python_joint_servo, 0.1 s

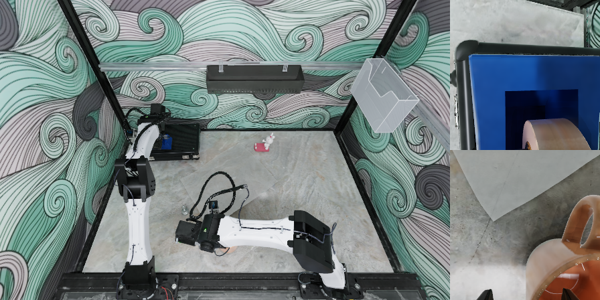R joints 78 118 94 -63 21 74, 145 77 80, 38 -3 -92, 4 -100 5, 47. L joints 1 141 134 -57 -25 -89, 572 386 116, 39 42 -82, 90 0 43, 63. Camera -128 36 876, 64 1 -76, 0 -100 -1
right.servo_j([1.364, 2.068, 1.637, -1.093, 0.366, 1.289])
right.gripper.move(0.047)
left.servo_j([0.021, 2.467, 2.335, -0.995, -0.429, -1.548])
left.gripper.move(0.063)

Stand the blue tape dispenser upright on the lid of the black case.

right.servo_j([1.355, 2.086, 1.641, -1.090, 0.361, 1.271])
right.gripper.move(0.046)
left.servo_j([0.022, 2.477, 2.325, -0.987, -0.425, -1.546])
left.gripper.move(0.023)
